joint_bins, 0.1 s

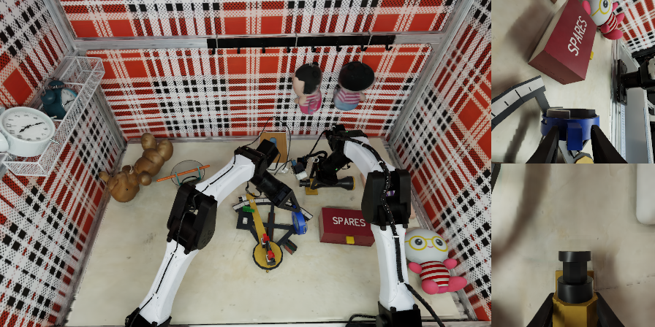R joints 5 143 125 -69 -25 -83, 490 -193 47, 2 42 -91, 100 -4 0, 36. L joints -34 140 124 -64 54 22, 340 -96 125, -38 -72 -58, -72 -17 67, 29. Camera -124 52 898, 64 0 -77, -1 -100 -1

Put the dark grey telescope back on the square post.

128 128 128 128 128 128 0 128 128 128 128 128 128 80
